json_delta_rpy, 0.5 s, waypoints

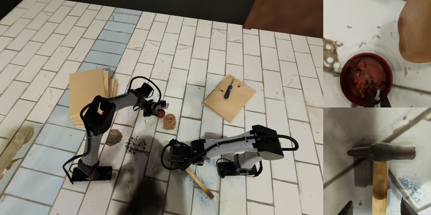R 39 -86 57, 11 14 -98, 63 -77 -4, 52. L 340 41 27, -4 -55 -84, -100 4 3, 6. Camera -185 41 991, 51 -3 -86, -4 -100 1

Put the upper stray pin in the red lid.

{"right": {"position": {"x": -0.2, "y": -14.4, "z": -9.3}, "rotation": {"roll": -2.1, "pitch": -0.8, "yaw": -0.4}, "grip": 0.57}, "left": {"position": {"x": 2.9, "y": -8.4, "z": 3.8}, "rotation": {"roll": -1.5, "pitch": -0.8, "yaw": -1.8}, "grip": 0.00}}
